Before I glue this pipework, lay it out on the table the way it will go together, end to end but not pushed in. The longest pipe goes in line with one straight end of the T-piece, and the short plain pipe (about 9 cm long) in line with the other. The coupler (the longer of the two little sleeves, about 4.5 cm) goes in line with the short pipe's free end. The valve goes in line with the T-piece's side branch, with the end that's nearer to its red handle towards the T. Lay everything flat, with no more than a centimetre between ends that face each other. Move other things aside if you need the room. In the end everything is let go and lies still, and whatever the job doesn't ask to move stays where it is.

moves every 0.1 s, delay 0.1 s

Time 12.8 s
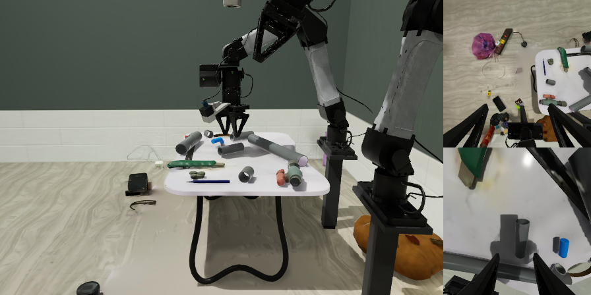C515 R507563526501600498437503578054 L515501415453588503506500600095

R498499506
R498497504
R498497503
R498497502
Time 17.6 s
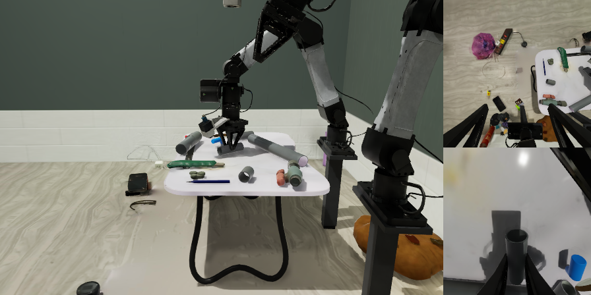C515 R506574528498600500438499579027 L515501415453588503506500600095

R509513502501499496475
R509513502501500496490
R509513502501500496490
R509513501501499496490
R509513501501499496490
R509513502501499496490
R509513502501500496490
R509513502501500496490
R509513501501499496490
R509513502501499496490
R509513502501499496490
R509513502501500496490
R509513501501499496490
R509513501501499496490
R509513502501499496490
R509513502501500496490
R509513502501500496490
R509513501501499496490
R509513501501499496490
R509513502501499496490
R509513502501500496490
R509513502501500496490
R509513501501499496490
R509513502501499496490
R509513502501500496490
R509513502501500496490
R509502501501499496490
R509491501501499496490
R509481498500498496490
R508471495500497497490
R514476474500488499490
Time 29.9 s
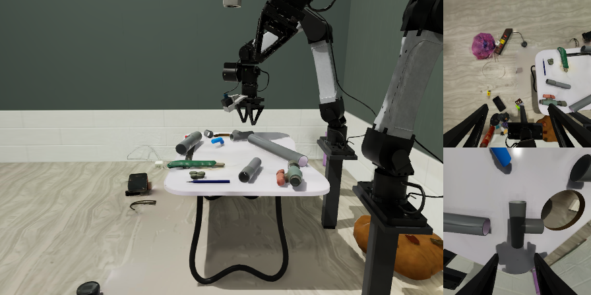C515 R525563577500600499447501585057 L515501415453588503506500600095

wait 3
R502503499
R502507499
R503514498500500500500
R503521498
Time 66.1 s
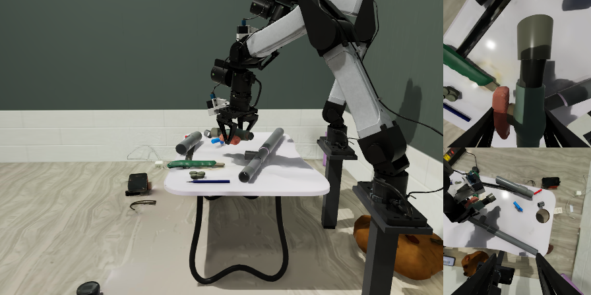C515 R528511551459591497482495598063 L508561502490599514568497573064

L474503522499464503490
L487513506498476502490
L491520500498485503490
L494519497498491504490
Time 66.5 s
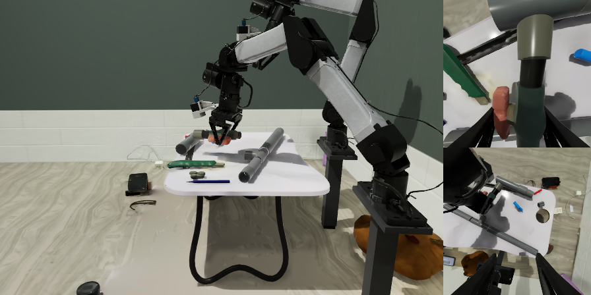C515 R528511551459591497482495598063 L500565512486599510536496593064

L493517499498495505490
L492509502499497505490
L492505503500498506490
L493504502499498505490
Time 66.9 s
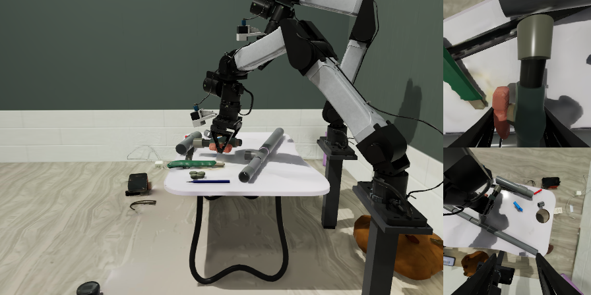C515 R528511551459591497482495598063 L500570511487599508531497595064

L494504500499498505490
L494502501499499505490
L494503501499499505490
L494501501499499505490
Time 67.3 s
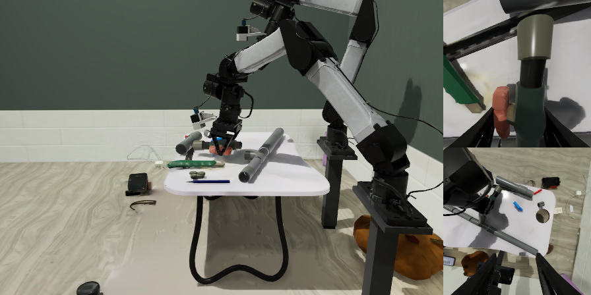C515 R528511551459591497482495598063 L500572511487599508531496595064

L494501501499499505490
L495501500499499505490
L495500500498499504490
L494498501499499505490
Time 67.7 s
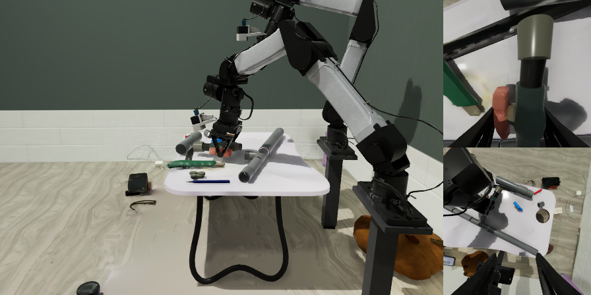C515 R528511551459591497482495598063 L500573511487599508531496595064

L494496501499499505490
L494497501499499505490
L494497501499499505490
L494497501499499505490
L495497501498499504490
L495497500498499504490
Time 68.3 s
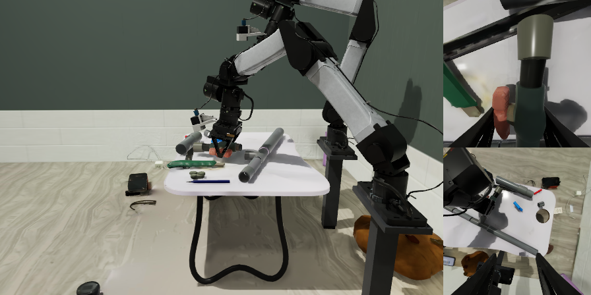C515 R528511551459591497482495598063 L500573511486599508531496595064

L495497500498499504490
L494497501499499505490
L494496501499499505490
L494497500498499505490
L495497500498499504490
L494497500498499504490
L495497500498499504490
L494496501499499504490
L494496501499499505490
L494496501499499505490
L494497500499499504490
L495497500498499504490
L495497500498499504490
L495497500498499504490
L494497500499499504490
L494497501499499504490
L495496501499499504490
L495497501499499504490
L498498500499499504490
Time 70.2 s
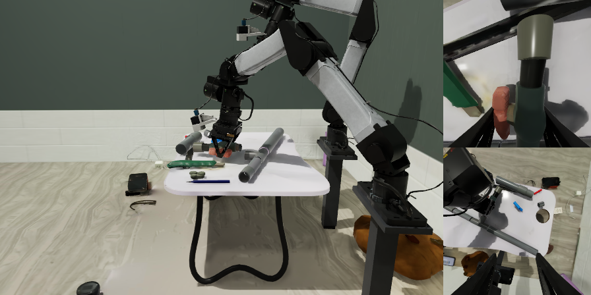C515 R528511551459591497482495598063 L500573511486599508531497595064

L500499499499499503490
L502501498499498503490
L503500498500498503490
L502499498501498504490
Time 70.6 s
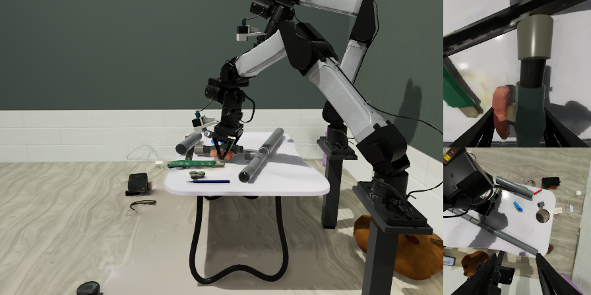C515 R528511551459591497482495598063 L501575510486599507530498595064

L501495498501499504490
L502495498
L502496497
L502495497
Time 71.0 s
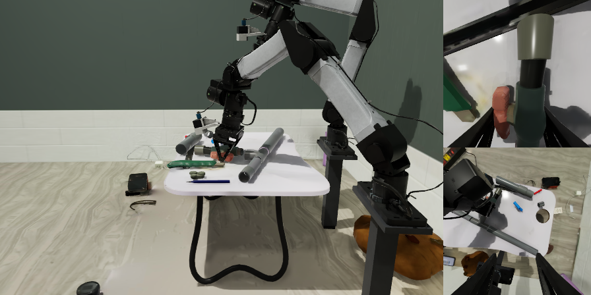C515 R528511551459591497482495598063 L501576511483598508530497595064

L502495497
L502495497
L502495497
L502495497
L502495497
L502495497
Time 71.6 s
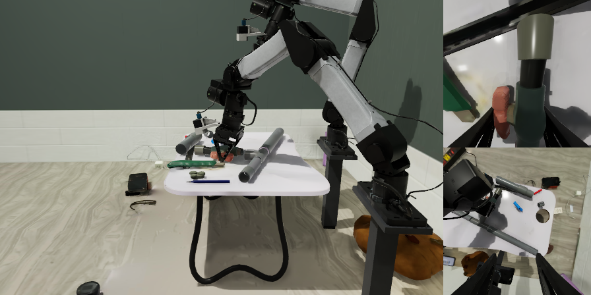C515 R528511551459591497482495598063 L501576511483598508530497595064

L502495497
L501495498
L500495499
L499495500
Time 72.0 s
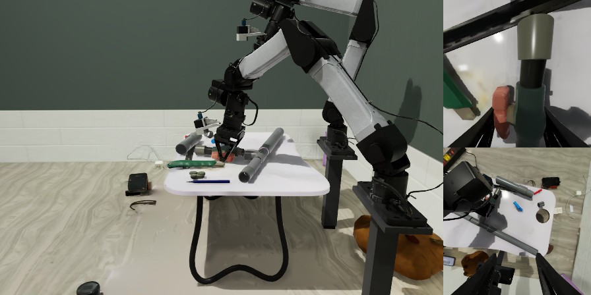C515 R528511551459591497482495598063 L502576510483598507530498595064

L499495500
L499495500
L499495500
L499495500
L499495500
L499495500
L499496500
L498496501
L498496501
L498496501
L497496501
L498496501
L498496502
L498496502
L497496501501500501527
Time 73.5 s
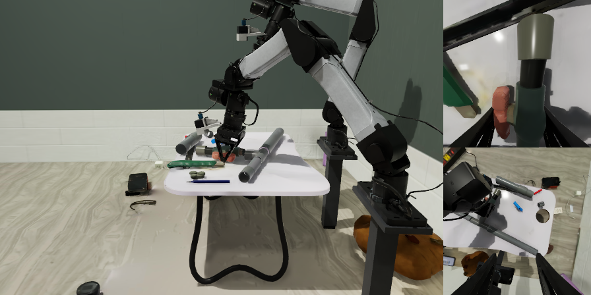C515 R528511551459591497482495598063 L502576510483598507529498596064

L497496501501500501527
L497496502501500501524
L497496502
L497495502
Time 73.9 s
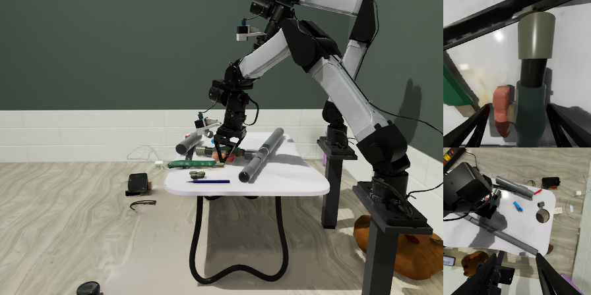C515 R528511551459591497482495598063 L502576509484598506529499596090

L497495503
L497495503
L496490503
L496484503
L496470503
L494457505502500503500
L497443503503500503500
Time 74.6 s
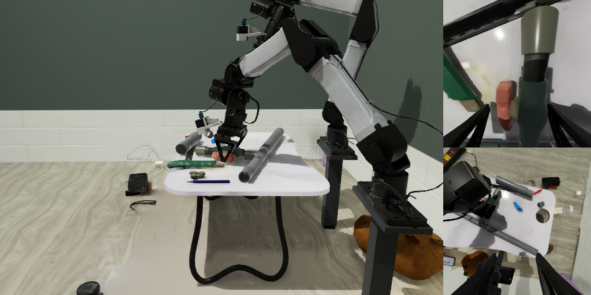C515 R528511551459591497482495598063 L503575508485599505529500596090

L502437497502500503500
L515436483
L524437473
L531444465
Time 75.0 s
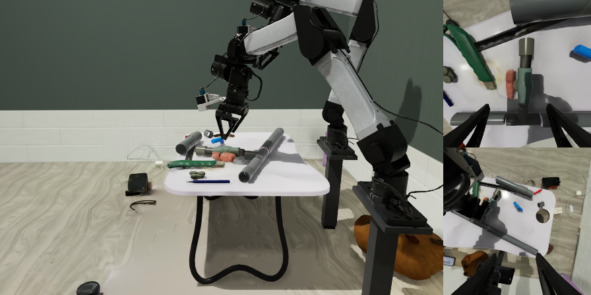C515 R528511551459591497482495598063 L505555507482598508529498596090

L534452462
L528468468
L521479476
L511492487
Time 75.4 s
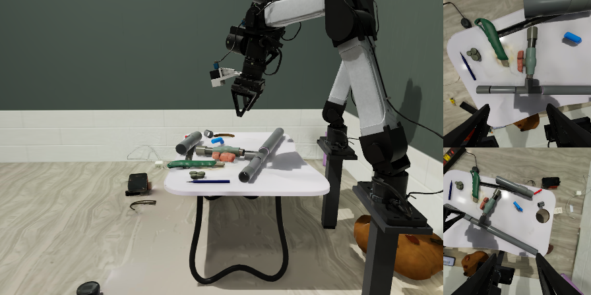C515 R528511551459591497482495598063 L515538496481598509529497596090

L504499494
L500502499
L498502501
L497501501
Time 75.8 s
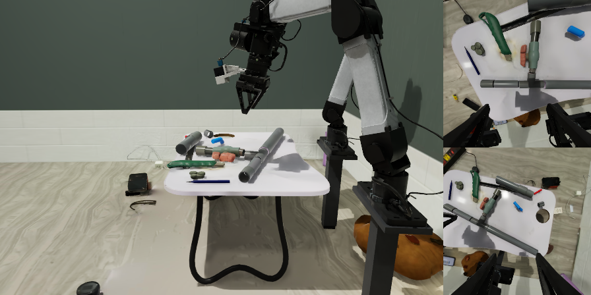C515 R528511551459591497482495598063 L517537494482598507529499596090

L497501502
L497501501
L497501502
L497501502
L497500502
L497500502
L497500502
L497500502
L497500502
L497500502
L497500502
L497500502
L498500502
L498500502
L498500502
L499500501
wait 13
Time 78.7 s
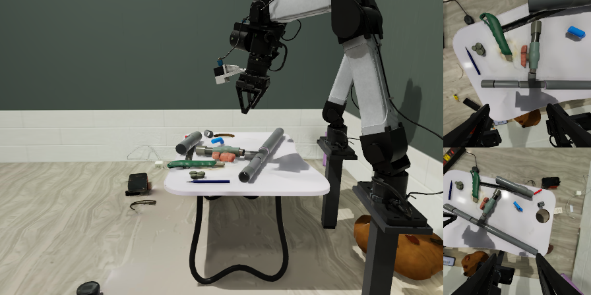C515 R528511551459591497482495598063 L517537494482598507529499596090

hold
hold
hold
hold
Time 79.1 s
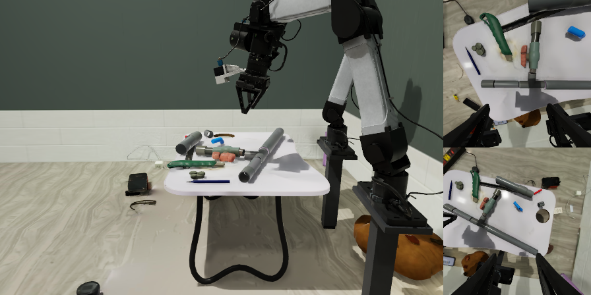C515 R528511551459591497482495598063 L517537494482598507529499596090

done
